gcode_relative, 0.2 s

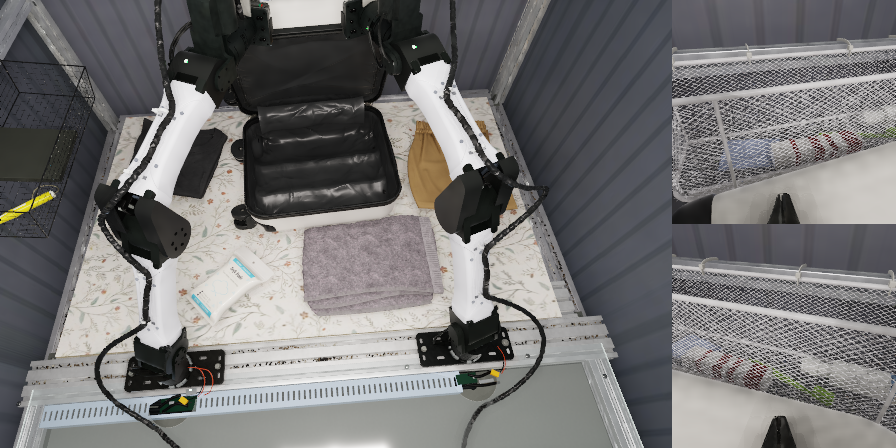R 583 -107 429, 93 34 -12, 35 -94 0, 0. L 572 73 430, 95 -27 -12, -28 -96 0, 0. Camera -182 -21 878, 50 -3 -86, -8 -100 -1

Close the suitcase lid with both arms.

G4 P0
